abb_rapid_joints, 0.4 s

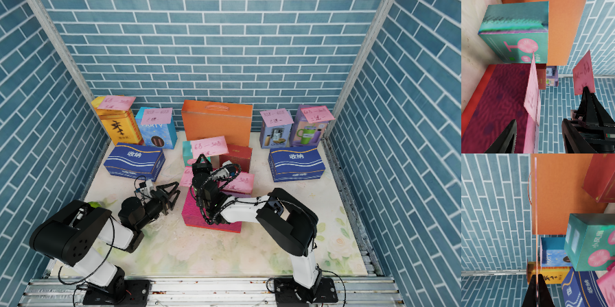R joints 55 111 63 47 48 90, 396 41 229, 99 12 -1, -1 -2 -100, 1. L joints -17 94 10 78 20 -88, 322 142 131, 78 -61 -10, 8 -5 100, 50. Camera -121 -52 874, 64 -1 -77, -1 -100 1
T_ROB_R: MoveAbsJ [55.3,110.6,63.2,47.2,47.9,89.9], vmax, fine, tool0;
T_ROB_R: g_MoveTo 1.0;
T_ROB_L: MoveAbsJ [-17.5,94.1,10.3,78.4,20.5,-88.3], vmax, fine, tool0;
T_ROB_L: g_MoveTo 49.8;

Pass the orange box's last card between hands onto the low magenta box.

T_ROB_R: g_MoveTo 0.0;
T_ROB_L: MoveAbsJ [-13.9,72.4,24.8,43.2,28.6,-88.8], vmax, fine, tool0;
T_ROB_L: g_MoveTo 50.1;
